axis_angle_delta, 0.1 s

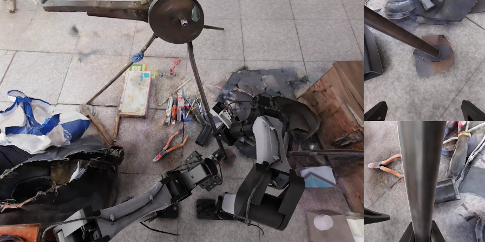R 272 -103 106, 14 60 -79, 73 -60 -32, 17. L 155 -77 58, 43 -49 -76, -75 -66 0, 92. Camera 19 24 823, 39 1 -92, 3 -100 0

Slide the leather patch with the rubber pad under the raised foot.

right position: -0.4 -0.5 -2.9; rotation: -0.72 0.39 0.57 4.1; gripper: 0.0
left position: -0.4 0.7 -0.8; rotation: 0.84 0.55 0.00 1.7; gripper: 9.2
